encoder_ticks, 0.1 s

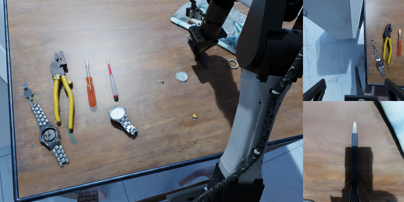R joints -16 133 107 -63 0 -23, 430 -355 14, 0 0 -100, 12 -99 0, 10. L joints 14 78 98 -84 5 10, 273 280 300, 44 2 -90, 4 -100 0, 93. Camera 41 -21 542, 41 -22 -89, -26 -96 12
1862,3566,3263,1326,2049,1783,10,2203,2932,3160,1087,2105,2166,93

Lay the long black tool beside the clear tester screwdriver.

1862,3566,3263,1325,2049,1783,0,2203,2932,3160,1087,2105,2166,93
